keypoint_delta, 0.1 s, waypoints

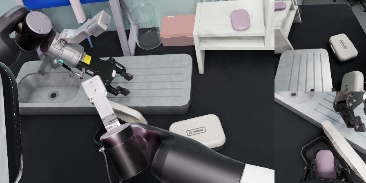R -203 698 433, -27 74 61, 91 0 41, 43. L -175 648 549, 66 74 -11, -16 0 -99, 41. Camera 760, -17 77 61, 98 22 0

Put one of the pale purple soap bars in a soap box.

R497523511539500516460500481 L499501500502499504500499495
